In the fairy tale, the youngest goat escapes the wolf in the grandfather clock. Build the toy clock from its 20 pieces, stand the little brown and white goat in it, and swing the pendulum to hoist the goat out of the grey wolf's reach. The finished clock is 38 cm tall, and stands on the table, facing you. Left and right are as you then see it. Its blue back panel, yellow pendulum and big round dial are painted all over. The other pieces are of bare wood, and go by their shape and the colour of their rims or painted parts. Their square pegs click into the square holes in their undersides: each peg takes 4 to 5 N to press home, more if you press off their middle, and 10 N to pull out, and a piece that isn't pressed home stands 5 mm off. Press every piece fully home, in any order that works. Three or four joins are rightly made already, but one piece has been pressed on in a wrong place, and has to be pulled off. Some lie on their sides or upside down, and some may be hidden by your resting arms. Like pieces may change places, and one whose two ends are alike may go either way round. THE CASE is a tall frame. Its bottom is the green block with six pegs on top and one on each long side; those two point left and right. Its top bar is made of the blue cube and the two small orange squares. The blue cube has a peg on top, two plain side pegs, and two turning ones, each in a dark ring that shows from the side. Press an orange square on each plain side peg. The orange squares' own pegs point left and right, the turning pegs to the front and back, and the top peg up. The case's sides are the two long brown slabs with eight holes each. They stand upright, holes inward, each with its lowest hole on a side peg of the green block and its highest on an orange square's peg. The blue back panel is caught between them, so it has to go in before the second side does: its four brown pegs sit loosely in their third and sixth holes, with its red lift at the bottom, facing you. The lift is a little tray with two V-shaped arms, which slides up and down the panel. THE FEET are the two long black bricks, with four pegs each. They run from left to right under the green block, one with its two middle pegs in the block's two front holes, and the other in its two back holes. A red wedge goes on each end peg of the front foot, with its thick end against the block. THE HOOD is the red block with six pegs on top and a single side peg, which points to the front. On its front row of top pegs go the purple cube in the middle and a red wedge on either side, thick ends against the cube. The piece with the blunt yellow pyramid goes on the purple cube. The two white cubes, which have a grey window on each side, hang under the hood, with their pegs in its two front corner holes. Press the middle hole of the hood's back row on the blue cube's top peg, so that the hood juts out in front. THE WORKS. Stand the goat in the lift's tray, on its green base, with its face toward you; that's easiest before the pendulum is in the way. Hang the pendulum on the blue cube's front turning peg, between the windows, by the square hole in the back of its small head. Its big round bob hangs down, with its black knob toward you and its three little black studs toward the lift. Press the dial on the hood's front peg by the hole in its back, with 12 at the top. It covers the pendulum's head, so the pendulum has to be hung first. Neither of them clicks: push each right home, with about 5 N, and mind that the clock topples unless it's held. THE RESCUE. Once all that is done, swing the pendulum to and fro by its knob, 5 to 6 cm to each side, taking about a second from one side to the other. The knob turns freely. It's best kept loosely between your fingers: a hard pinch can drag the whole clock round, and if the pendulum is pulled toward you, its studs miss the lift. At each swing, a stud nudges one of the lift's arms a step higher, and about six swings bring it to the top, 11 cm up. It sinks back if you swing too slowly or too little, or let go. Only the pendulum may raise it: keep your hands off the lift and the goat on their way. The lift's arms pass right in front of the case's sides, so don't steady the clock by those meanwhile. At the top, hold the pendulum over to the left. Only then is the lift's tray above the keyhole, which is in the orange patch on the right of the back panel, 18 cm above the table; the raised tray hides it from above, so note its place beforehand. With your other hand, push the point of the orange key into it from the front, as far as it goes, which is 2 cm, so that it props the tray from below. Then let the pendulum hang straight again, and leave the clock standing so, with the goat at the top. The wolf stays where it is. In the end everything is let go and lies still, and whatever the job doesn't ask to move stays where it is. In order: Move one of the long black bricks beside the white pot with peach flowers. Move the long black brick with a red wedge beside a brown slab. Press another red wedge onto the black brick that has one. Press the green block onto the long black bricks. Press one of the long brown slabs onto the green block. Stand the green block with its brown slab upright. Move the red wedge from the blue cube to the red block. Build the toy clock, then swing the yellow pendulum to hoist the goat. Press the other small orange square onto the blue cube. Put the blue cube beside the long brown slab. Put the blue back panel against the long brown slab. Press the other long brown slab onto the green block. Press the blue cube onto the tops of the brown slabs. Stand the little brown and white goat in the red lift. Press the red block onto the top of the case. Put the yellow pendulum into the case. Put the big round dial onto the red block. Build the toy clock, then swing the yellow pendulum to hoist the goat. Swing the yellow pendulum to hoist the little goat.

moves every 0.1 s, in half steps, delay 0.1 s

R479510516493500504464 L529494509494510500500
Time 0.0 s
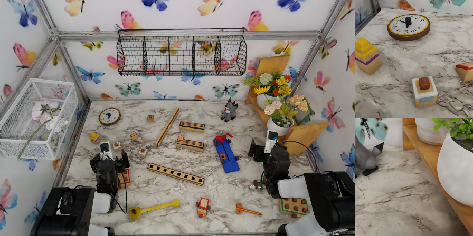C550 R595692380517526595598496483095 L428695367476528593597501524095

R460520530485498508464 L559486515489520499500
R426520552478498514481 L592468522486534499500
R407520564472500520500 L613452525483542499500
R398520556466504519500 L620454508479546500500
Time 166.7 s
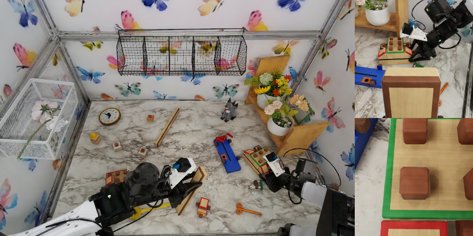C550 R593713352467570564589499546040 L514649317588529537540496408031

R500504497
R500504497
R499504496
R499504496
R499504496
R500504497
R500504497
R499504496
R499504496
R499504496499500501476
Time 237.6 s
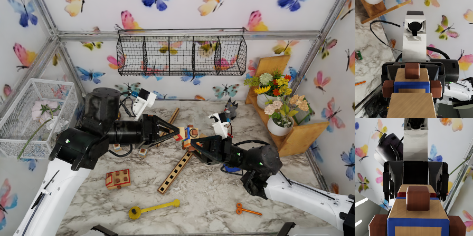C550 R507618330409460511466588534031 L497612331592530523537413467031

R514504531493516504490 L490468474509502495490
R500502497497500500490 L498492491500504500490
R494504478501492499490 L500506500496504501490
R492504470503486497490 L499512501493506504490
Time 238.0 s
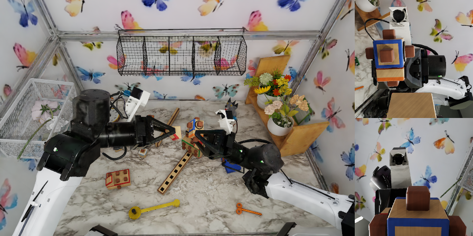C550 R510618336411459520467588534031 L495608329593527525535414463031

R491504465504484496490 L497512500494506502490
R491502465504484496490 L496512498494506502490
R492502464506484498490 L496508496496506501490
R494500466504484499490 L498508494496504501490
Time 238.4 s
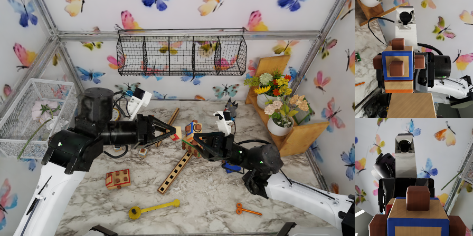C550 R508618333409460515467588534031 L495610330593529523536413466031

R494498466504484499490 L496510496496504504490
R495498467504486499490 L497512497496504504490
R495498470504488499490 L497510497494504502490
R497496476504490499490 L496504496
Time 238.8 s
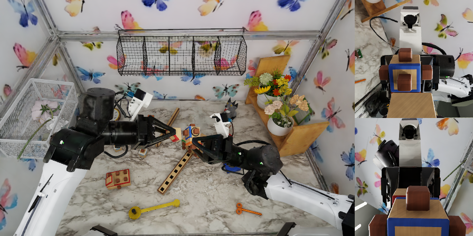C550 R507619330408461510466588533031 L495612331593531522537413468031

R500496482503492500490 L496498493
R501494486504494502490 L496498493
R502494487 L496498493
R502494487 L496498493
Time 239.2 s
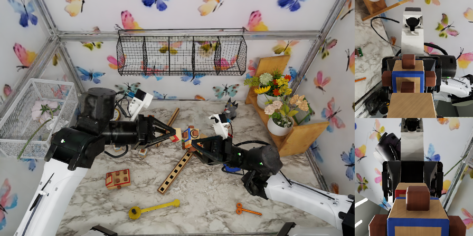C550 R507619328408462507466588533031 L495612331593532521537412469031

R501496489 L496498493
R502496490 L496498493
R500496492 L496498493
R500496492 L498498494
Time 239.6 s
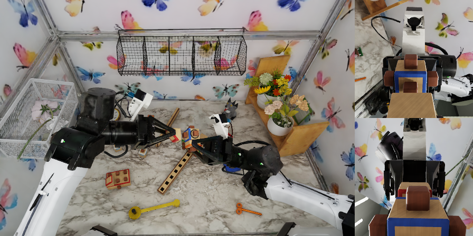C550 R507619328408461507466588533031 L495613331593532521537412469031

R500496492 L500496494
R500496492 L500496497
R500496492 L500494497
R500496492 L500494497
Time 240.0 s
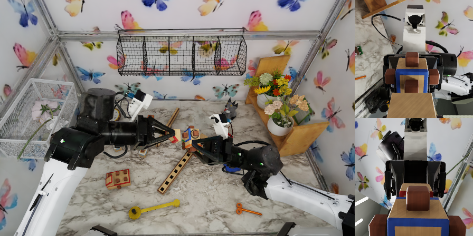C550 R507618328408461506465588533031 L495613330593532520537412469031

R500498494 L500494497
R500498494 L500494497
L500496497
L500496497
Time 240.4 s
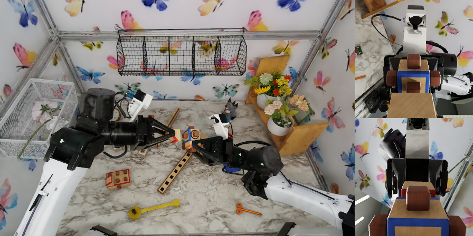C550 R507618327408461505465587533031 L495613330593532520537412469031

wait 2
L489496494499502501490
L477496489
L463506506491492505490
L456524523485486508490
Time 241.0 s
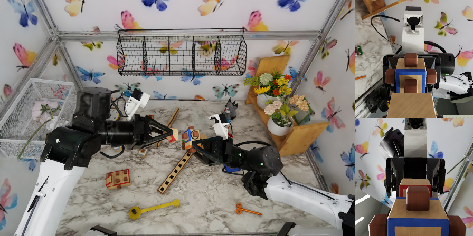C550 R507618327408461505465587533031 L492611330592532521537413469031

L458558543474476513490
L463586557465468518490
L464610562454460520490
L462624569441452521490
